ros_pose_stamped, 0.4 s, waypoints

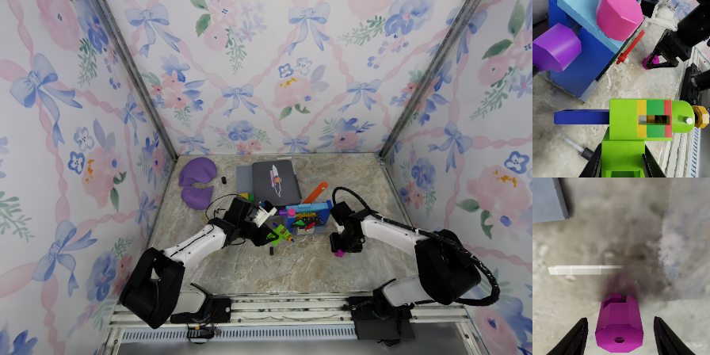R 201 -215 34, -1 0 -100, 0 -100 0, 61. L 225 55 127, 9 -81 -59, -74 -45 51, 30. Camera -116 85 900, 62 -1 -78, -1 -100 0
right_pose: {position: {x: 0.2008, y: -0.2148, z: 0.0335}, orientation: {x: 1.000, y: -0.001, z: -0.003, w: 0.001}}
right_gripper: {position: 0.0607}
left_pose: {position: {x: 0.2248, y: 0.0547, z: 0.1271}, orientation: {x: 0.822, y: -0.343, z: 0.218, w: 0.399}}
left_gripper: {position: 0.0300}

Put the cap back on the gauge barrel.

right_pose: {position: {x: 0.2004, y: -0.2138, z: 0.0333}, orientation: {x: 1.000, y: -0.001, z: -0.007, w: 0.001}}
right_gripper: {position: 0.0239}
left_pose: {position: {x: 0.2247, y: 0.0544, z: 0.1273}, orientation: {x: 0.822, y: -0.343, z: 0.218, w: 0.399}}
left_gripper: {position: 0.0162}
